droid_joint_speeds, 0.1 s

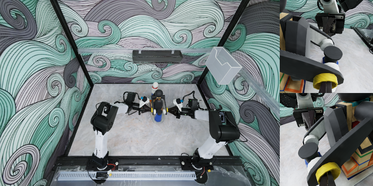R joints -2 100 43 7 -72 -34, 342 -158 113, 25 94 -23, 93 -30 -22, 0. L joints -24 116 66 12 66 25, 342 -19 114, -8 -97 -25, -98 3 18, 0. Camera -138 68 869, 66 -1 -75, 0 -100 0

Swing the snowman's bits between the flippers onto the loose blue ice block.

[0.05, -0.03, 0.00, -0.02, 0.09, -0.02, 1.00, -0.05, -0.02, 0.01, -0.02, -0.13, 0.05, 1.00]
